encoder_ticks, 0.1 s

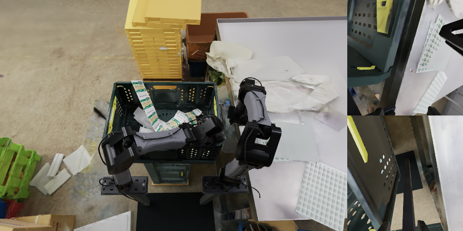R joints -14 91 70 -70 1 2, 262 -290 158, -2 1 -100, -28 -96 0, 29. L joints -68 98 69 -18 2 -90, 171 -201 182, 22 -63 -74, 27 -69 67, 45. Camera -158 1 1008, 48 0 -88, -1 -100 -1
1891,3080,2844,1251,2054,2075,29,1275,3159,2828,1844,2075,1020,45

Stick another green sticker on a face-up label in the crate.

1815,3074,2849,1259,2058,2017,28,1254,3239,2887,1903,2091,1042,45
